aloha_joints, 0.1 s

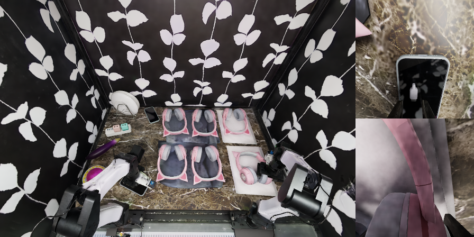R joints -29 86 47 -51 3 -11, 195 -427 45, -3 -5 -100, -33 -94 5, 70. L joints -15 72 37 -53 0 98, 170 258 46, 1 0 -100, -92 40 -1, 27. Camera -109 58 897, 64 -1 -77, 0 -100 2
[-0.266, 1.260, 0.638, -0.932, -0.004, 1.704, 0.29, -0.515, 1.506, 0.821, -0.891, 0.058, -0.193, 0.76]

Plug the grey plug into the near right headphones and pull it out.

[-0.273, 1.293, 0.598, -0.862, -0.012, 1.723, 0.31, -0.515, 1.506, 0.821, -0.891, 0.058, -0.193, 0.76]
